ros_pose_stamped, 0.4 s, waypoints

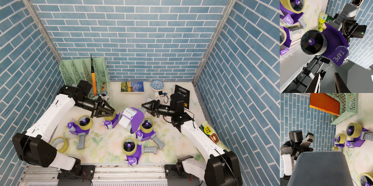R 281 -83 267, 32 93 -19, 9 -23 -97, 32. L 218 87 310, -18 -92 -35, 30 -39 87, 26. Camera -124 -48 880, 64 -1 -77, -1 -100 1
right_pose: {position: {x: 0.2814, y: -0.0835, z: 0.2667}, orientation: {x: -0.770, y: 0.066, z: -0.154, w: 0.616}}
right_gripper: {position: 0.0320}
left_pose: {position: {x: 0.2184, y: 0.0869, z: 0.3097}, orientation: {x: 0.818, y: 0.076, z: -0.163, w: 0.546}}
left_gripper: {position: 0.0259}

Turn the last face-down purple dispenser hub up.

right_pose: {position: {x: 0.2648, y: -0.0276, z: 0.2951}, orientation: {x: -0.678, y: -0.156, z: -0.247, w: 0.674}}
right_gripper: {position: 0.0001}
left_pose: {position: {x: 0.2151, y: 0.0844, z: 0.3114}, orientation: {x: 0.816, y: 0.073, z: -0.165, w: 0.549}}
left_gripper: {position: 0.0261}
